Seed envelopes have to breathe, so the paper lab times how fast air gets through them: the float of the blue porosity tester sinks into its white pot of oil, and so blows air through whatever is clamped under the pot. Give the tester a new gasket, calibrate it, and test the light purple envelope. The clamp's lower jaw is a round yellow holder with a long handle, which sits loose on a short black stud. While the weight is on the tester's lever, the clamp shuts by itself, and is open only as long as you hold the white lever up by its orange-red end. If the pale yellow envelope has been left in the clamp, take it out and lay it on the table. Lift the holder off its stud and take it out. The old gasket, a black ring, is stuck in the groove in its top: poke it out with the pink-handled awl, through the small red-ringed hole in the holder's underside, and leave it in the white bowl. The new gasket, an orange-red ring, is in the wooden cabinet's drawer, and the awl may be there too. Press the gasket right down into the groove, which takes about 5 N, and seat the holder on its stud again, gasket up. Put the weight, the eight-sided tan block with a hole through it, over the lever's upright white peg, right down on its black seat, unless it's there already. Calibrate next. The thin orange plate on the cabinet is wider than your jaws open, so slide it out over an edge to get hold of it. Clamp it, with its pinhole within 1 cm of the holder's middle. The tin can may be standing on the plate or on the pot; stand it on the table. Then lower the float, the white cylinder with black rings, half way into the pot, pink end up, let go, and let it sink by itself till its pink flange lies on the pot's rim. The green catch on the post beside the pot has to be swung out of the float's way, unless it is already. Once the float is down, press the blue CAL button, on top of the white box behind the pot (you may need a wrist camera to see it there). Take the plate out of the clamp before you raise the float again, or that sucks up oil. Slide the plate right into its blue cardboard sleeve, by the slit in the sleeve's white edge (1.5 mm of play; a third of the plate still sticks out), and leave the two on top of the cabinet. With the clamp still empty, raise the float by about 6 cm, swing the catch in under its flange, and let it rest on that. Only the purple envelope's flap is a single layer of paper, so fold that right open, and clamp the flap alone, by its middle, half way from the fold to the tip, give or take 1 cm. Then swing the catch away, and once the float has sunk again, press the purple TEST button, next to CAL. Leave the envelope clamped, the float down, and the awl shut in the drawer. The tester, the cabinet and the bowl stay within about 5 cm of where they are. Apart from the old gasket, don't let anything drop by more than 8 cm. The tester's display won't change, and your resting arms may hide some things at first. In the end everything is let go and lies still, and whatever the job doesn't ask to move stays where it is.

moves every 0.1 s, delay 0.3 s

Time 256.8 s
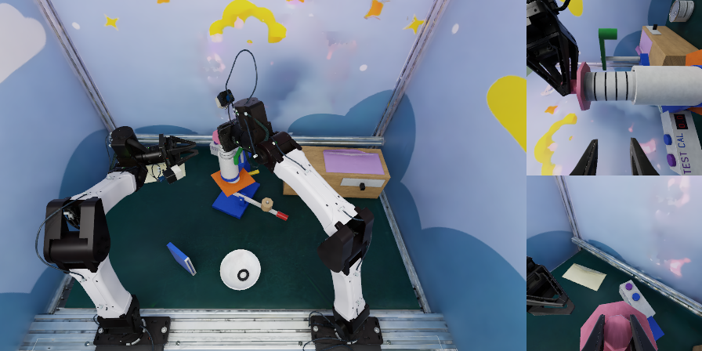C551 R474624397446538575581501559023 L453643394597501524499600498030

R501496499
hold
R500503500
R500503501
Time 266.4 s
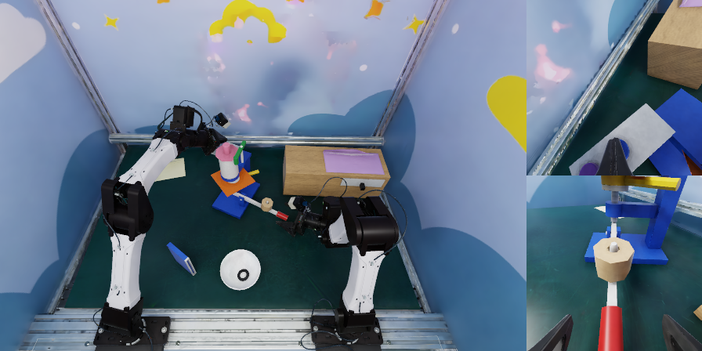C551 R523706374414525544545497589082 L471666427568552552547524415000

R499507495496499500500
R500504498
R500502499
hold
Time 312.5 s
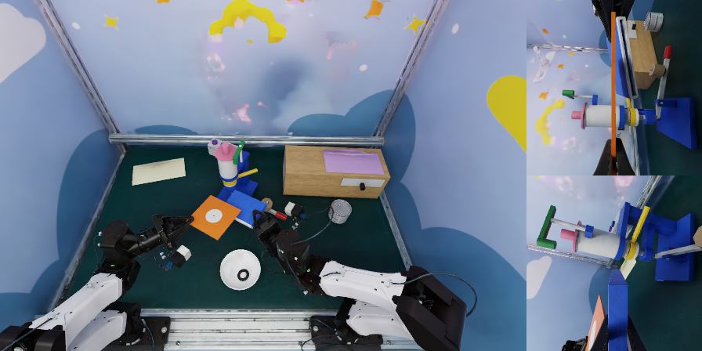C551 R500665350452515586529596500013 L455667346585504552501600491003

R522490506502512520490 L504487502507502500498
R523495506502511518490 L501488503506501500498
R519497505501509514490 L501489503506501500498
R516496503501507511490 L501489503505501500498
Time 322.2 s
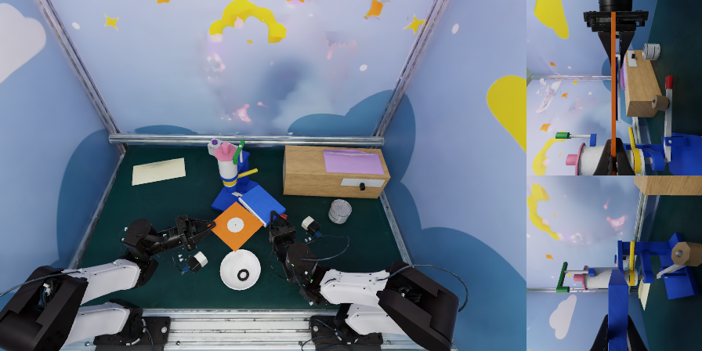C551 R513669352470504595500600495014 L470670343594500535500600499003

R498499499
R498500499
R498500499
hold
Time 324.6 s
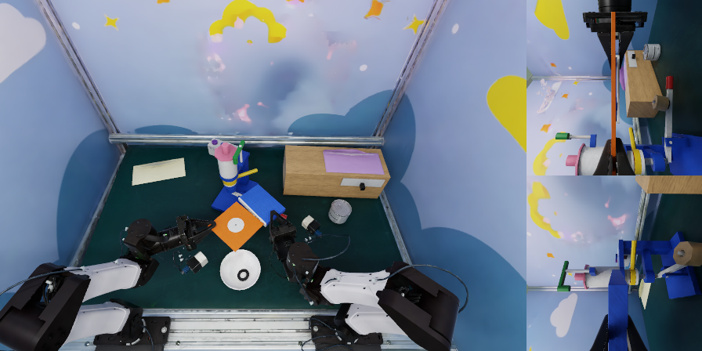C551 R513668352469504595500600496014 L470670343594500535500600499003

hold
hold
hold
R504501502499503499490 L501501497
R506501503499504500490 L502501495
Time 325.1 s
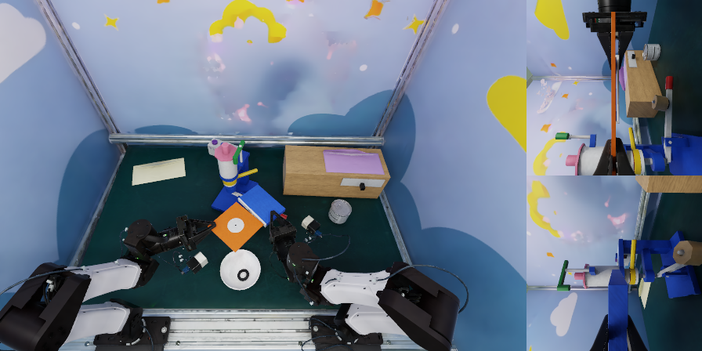C551 R512668352467504594500600496014 L470670343593500536500600499003

R506501503499504500490 L502500495
R505501503499504500490 L502501495
R505501503499503500490 L501500496
R504500502 L501500496
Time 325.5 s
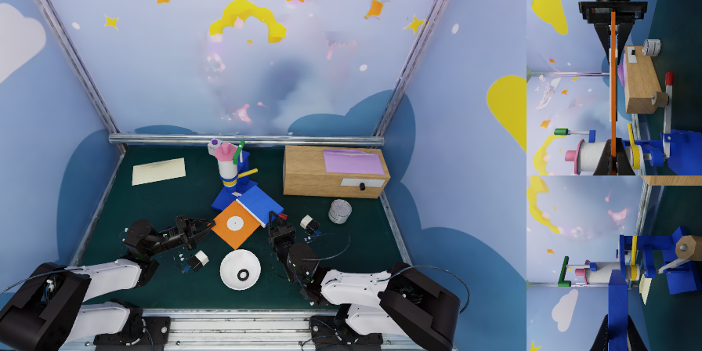C551 R511668351465503594500600496014 L470671344593500538500600499003

R503500502 L501500497
R503500502 L501499497
R502499502 L501499497
L501499498
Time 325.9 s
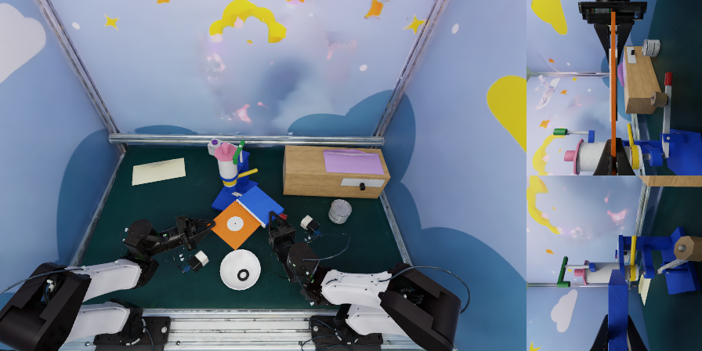C551 R512668351466504594500600496014 L470671344593501538500600498003

hold
hold
hold
hold
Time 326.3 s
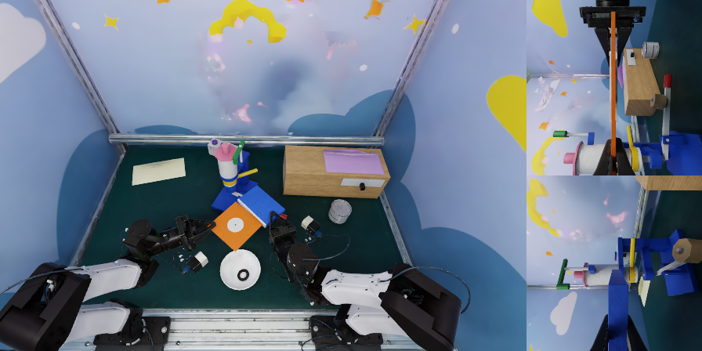C551 R512668351467505594500600495014 L470671343593501536500600498003

R499498500 L501499499
R498499499 L501499498
R498499499 L502499497
R498499499 L502499496
R498499499 L503500496501499500498
R497500498501499500490 L502500496
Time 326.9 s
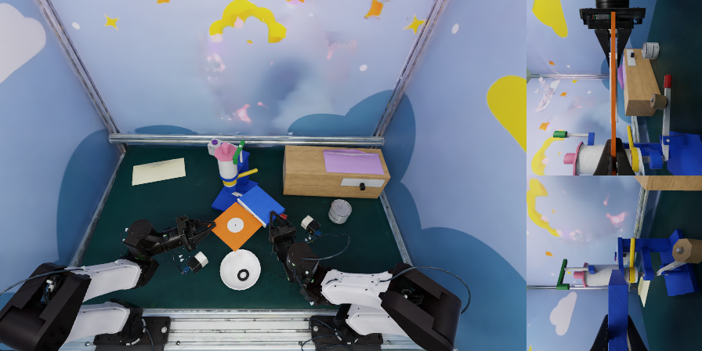C551 R512668351467505594500600495014 L470671343593501536500600498003

R497501498 L503500497
R497500498 L503500496
R497501498 L503500497
R496501498 L503500497
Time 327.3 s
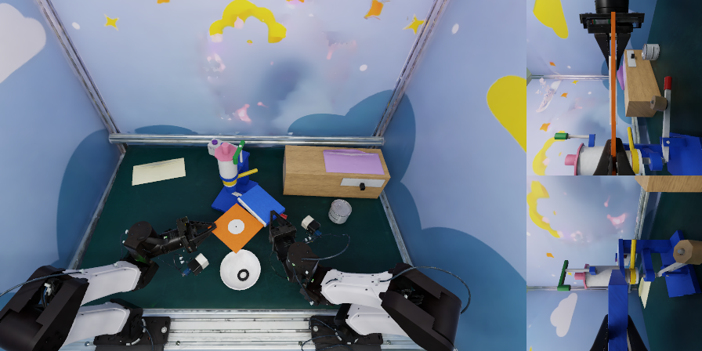C551 R513668352468504595500600495014 L470671342593500536500600499003

R495501497 L502500497
R495502496500497499490 L502501497
R495501496500497499490 L503501497
R496501496 L503501497
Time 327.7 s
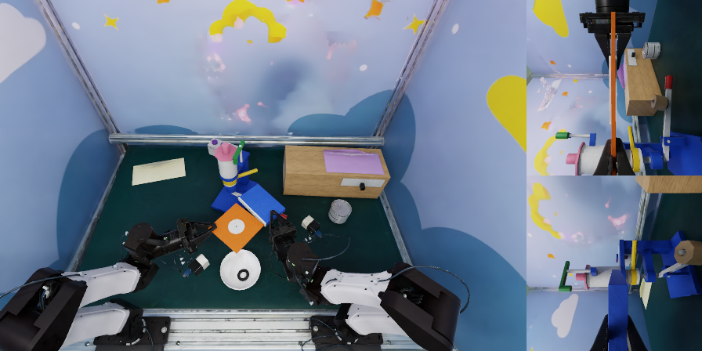C551 R513668352469504595499600496014 L471671341593500538500600499003

R494501495500497499490 L502501497
R494501494500496499490 L502501497
R493501494500496499490 L502501497
R492501493500496499490 L502501497
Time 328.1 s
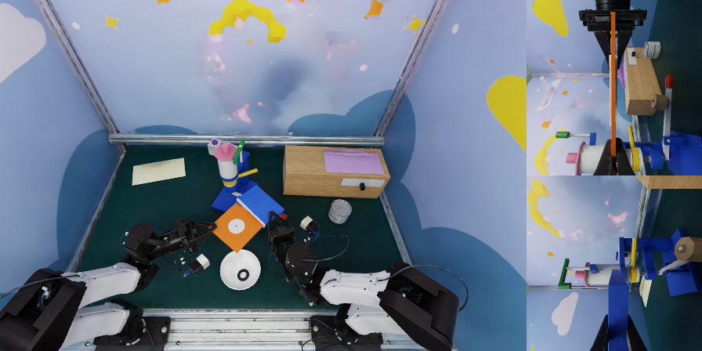C551 R511668351468504595500600496014 L471671342592500538500600499003

R491501492500495499490 L502501497
R491501492500495499490 L501501497
R493500494500495499490 L501501497
R494500495500496499490 L501501497
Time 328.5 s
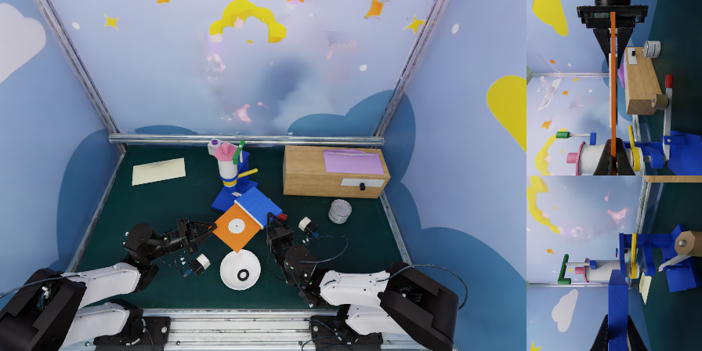C551 R510668350466504594500600496014 L471671342592500538500600499003

R495500496500496499490 L501501497
R495500496500496500490 L501500497
R495500496500496500490 L501500497
R495500496500496500490 L501500498
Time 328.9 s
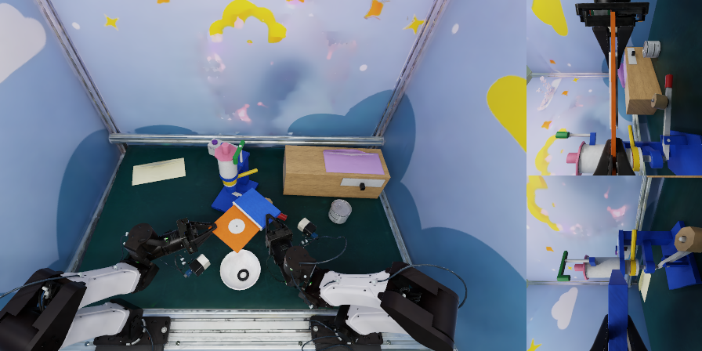C551 R509668349465504594500600496014 L471671342592500538500600499003

R495500497500496500490 L501500498
R495500497500497500490 L501500498
R495500497500497500490 L501500498
R496500497500497500490 L501500498
R497500498 L501500498
R498500499 L501500498
L501501498
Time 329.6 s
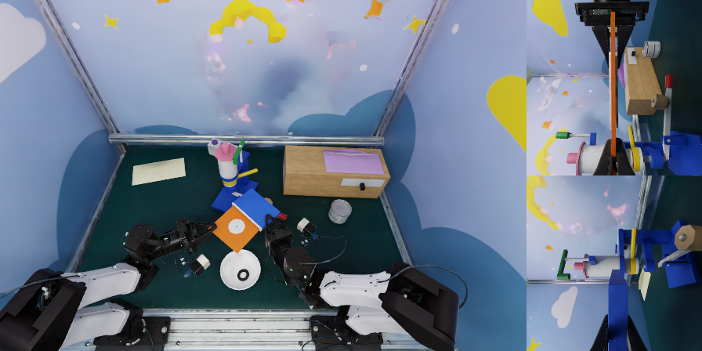C551 R509668348464504593500600496014 L471671341592500538500600499003

L501500499
hold
hold
R498500499 L505495506500500500498
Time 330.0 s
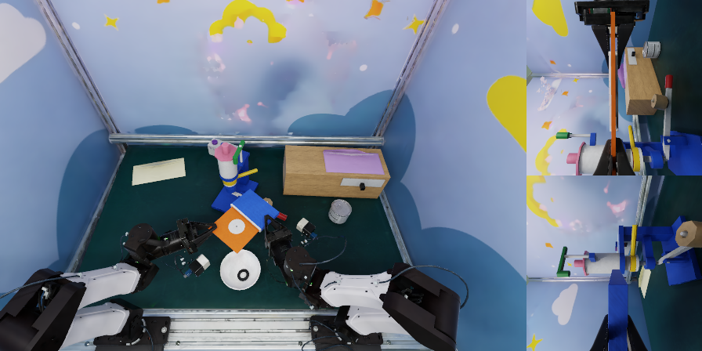C551 R508668348462504592500600496014 L471671341592500538500600500003

R496500497501498500490 L508491514501500500498
R494500495 L511486518504500498498
R494500495500498500490 L511482518507499497498
R495501495500499499490 L511484517507498497498
R497501497500499499490 L511484517507498497498
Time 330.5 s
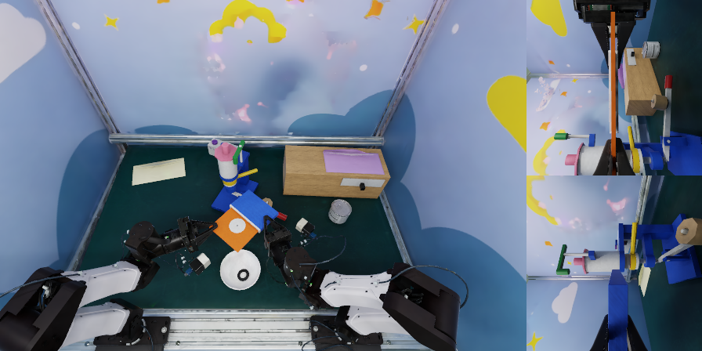C551 R507668347460504592500600496014 L472670343593501537500600499003

R498501498 L513485518506498497498
L513485518506498496498
L512486516506498497498
L511486514506498497498
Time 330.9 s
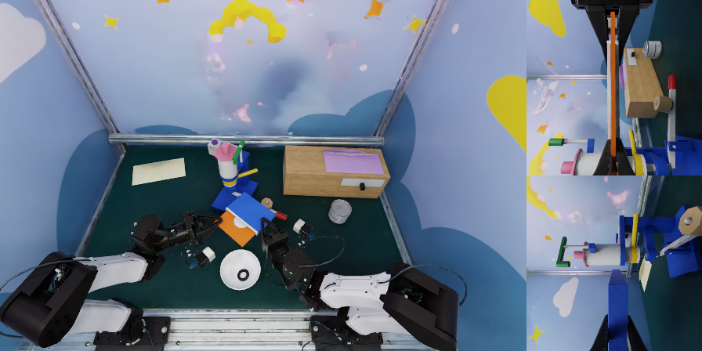C551 R505668345458504591500600496014 L475670346593501536499600499003

L507490509504498497498
R498501499 L504492506503497498498
R497501498 L502495503502497498498
R497501498 L501497502501497499498
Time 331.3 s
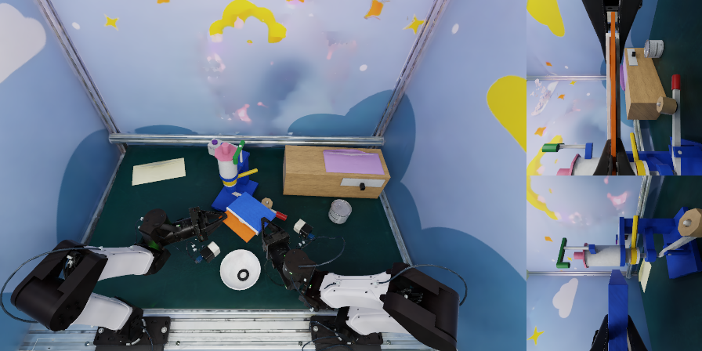C551 R506668346459504591501600496014 L478670350594501535499600499003

R497501498 L501500501499497500498
R497500498 L500502500499497500498
R497501498 L500502500499497500498
R497501499
R498500499
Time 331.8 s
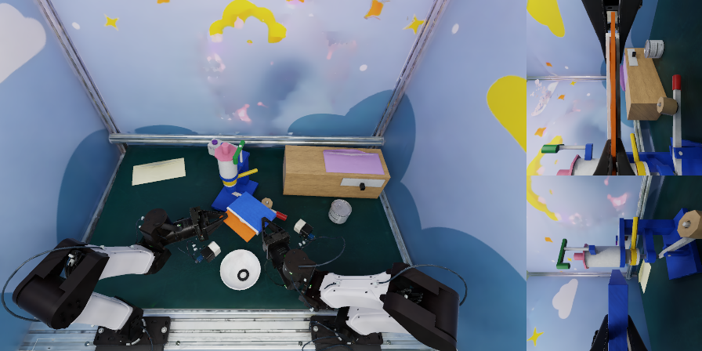C551 R506668346459504591501600496014 L478670350594501535499600499003

R498500499
R498500499
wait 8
L501501501499497500522
L501501501499497500522
L499500505499495500516
R513498509500508501490 L491500516500490499500
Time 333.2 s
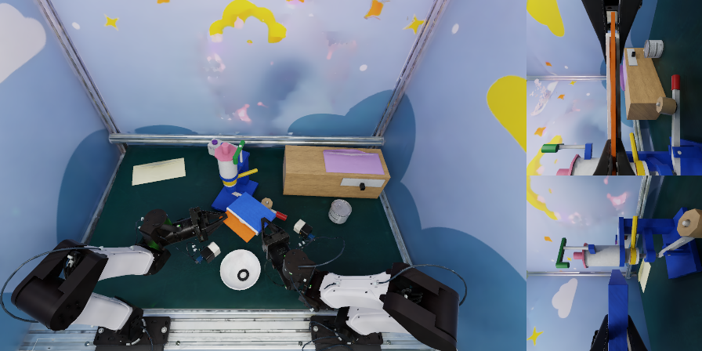C551 R506668345459504591501600496014 L478671350594501535499600499003

R516497511500510501490 L490500518500489499500
R515497510500510501490 L492500516500490499500
R514497509500509502490 L481504507494493499500
R510496506501507502490 L472508495489497499500
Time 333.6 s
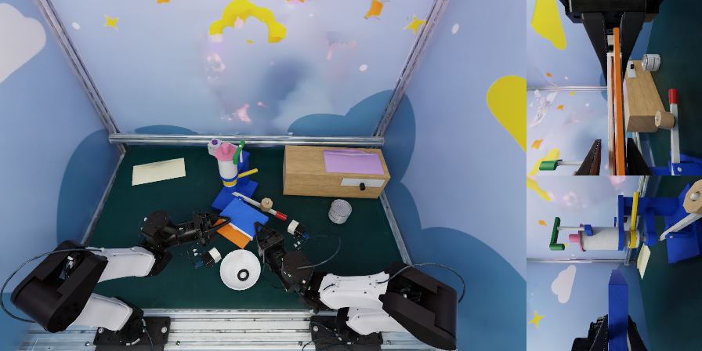C551 R501669342449505586502600496014 L481671345596502528499600498024

R507496504501505502490 L473508489488500499500
R504496502501503502490 L477500490484500495500
R501496501 L479495495480499492500
R500496500 L480488504476495489500
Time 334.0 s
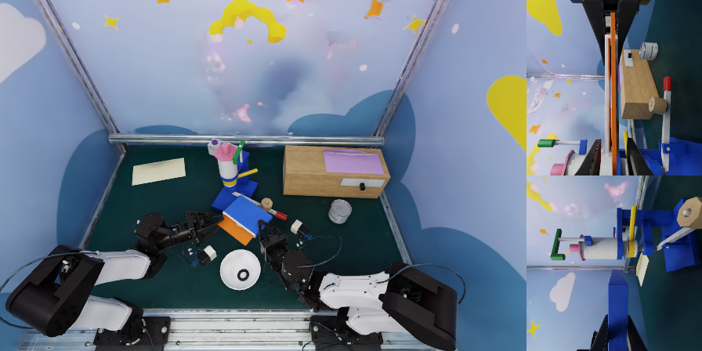C551 R504669344455506589503600495014 L474672347593503536499600494024

R499497500 L484481510474493487500
R509495510500505501490 L489480512475493487506
R520492520500512500490 L490479516476492487506
R525490525500515500490 L491480517479492489500
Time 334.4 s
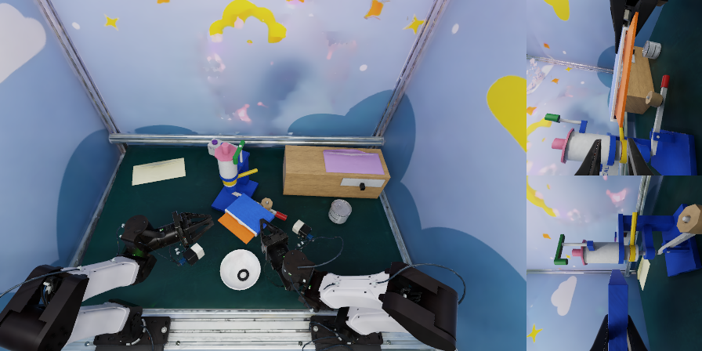C551 R505669345457505590502600496014 L467670346592501539506598482024

R529493527499517499490 L489481517479491489500
R530500529497518497490 L488480517479490489500
R526505525496515496490 L489483515481491490500
R527504525497516496490 L489483514481492489505
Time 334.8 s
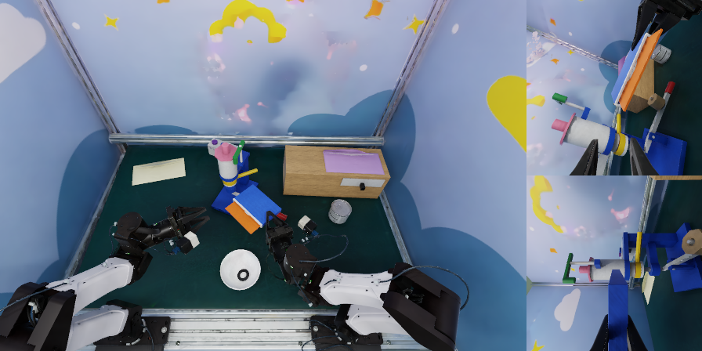C551 R509666350466502594499600497014 L464664348590499544519591463029

R528504525497516497490 L489484514479492489505
R524504522497514498490 L490486512482493490500
R525499523499514500490 L490482511483493490500
R525495524501515502490 L489482511482493489500
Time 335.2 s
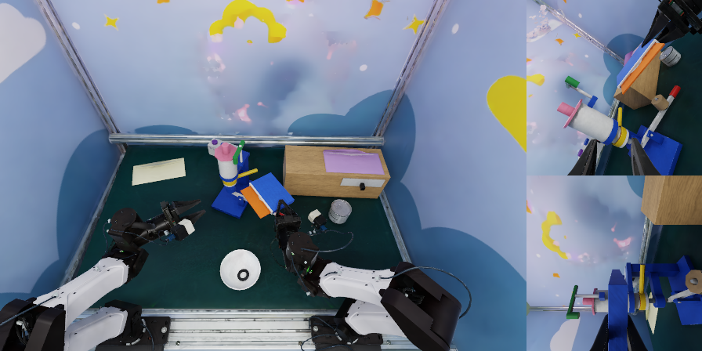C551 R519663358484502599498600498014 L461659351586499551530582451032

R523495523502514503490 L489482511484493490500
R524497525502515503490 L489479513484492489505
R525500528501517502490 L490479514483492489505
R521502524500514501490 L491481513486492490500
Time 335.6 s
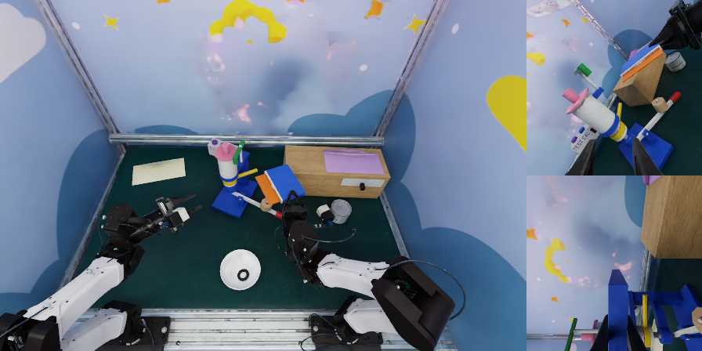C551 R529662367503502600497600498014 L458655353582500557542568439034

R521506525499515501490 L494484516484493490500
R522509527499516500490 L498488519481493489500
R519510525499514500490 L499490518483494490500
R518511528499513500490 L502492522482493490505
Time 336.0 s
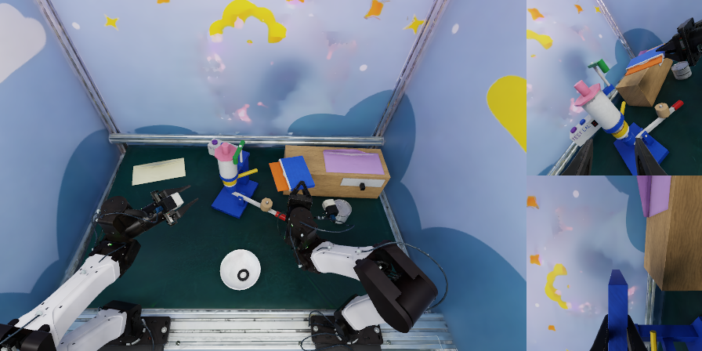C551 R537661376521500598496600500014 L456650356579501562551554433039

R516510531499512500490 L505495524480494489505
R512507527500509500490 L505493521484495491500
R506513526498504499490 L504491523483494490500
R502518524 L505490524481493489500
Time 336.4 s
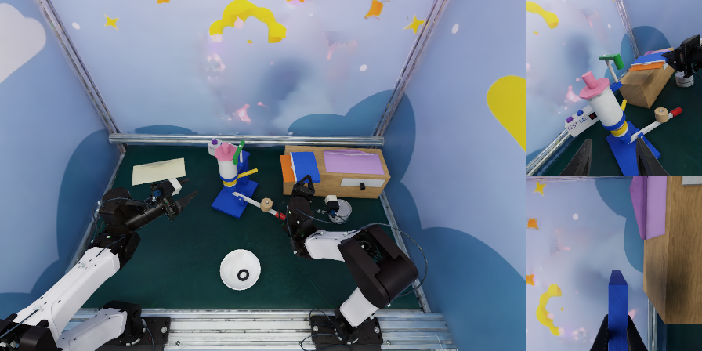C551 R544663384536501593496600501013 L456648361575506566559537429042

R503523525496500498490 L506486529480492487505
R505527523495500498490 L506486530479491487505
R502522513495499498490 L506484530484491489505
R498515505496498499490 L508482528489493491500
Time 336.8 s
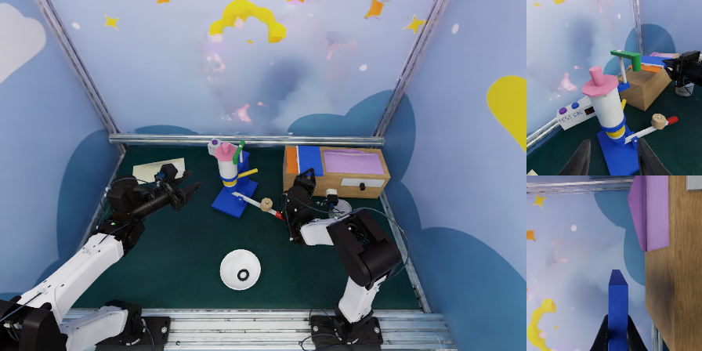C551 R548666393543500590495600502013 L458647367572511568566518427044

R495510501497497499490 L508482524494494494500
R495509500498497499490 L505486517497496496500
R495509500498497499490 L507489513499498498500
R495509500497497499490 L509491511
